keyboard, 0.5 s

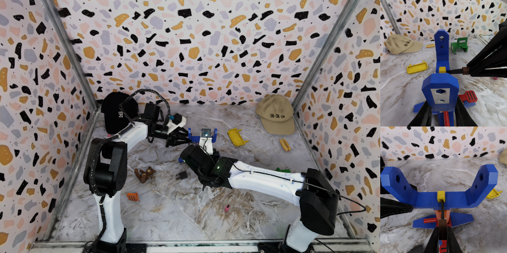R 68 682 470, 1 48 87, 100 1 -2, 9. L 11 688 531, 97 26 -3, -4 1 -100, 28. Camera 867, 2 76 65, 100 -3 0

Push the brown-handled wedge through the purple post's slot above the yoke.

R> x9 L> x13
